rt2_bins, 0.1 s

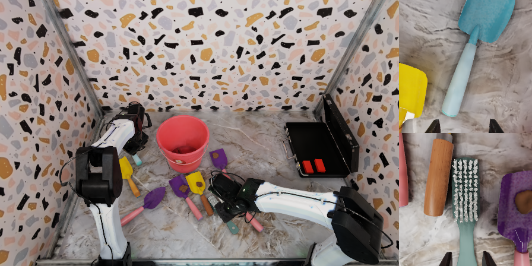R 191 -38 68, 22 15 -96, 56 -83 1, 27. L 450 332 95, 26 22 -94, 81 -59 9, 39. Camera -132 58 876, 65 0 -76, 0 -100 0

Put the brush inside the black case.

0 128 128 126 128 128 128 176 128 128 128 128 128 128 146
